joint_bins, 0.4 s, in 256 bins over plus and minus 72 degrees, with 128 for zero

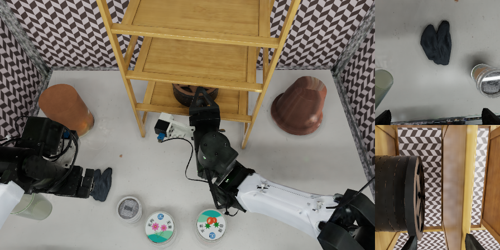R joints 48 96 54 47 43 -94, 398 -32 284, 99 9 4, -5 1 100, 50. L joints -6 68 63 -74 0 -1, 217 284 175, 18 -2 -98, -9 -100 0, 94. Camera 2 -8 830, 51 1 -86, 1 -100 -1

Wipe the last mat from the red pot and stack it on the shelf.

128 128 128 128 129 128 134 128 128 128 128 128 128 254
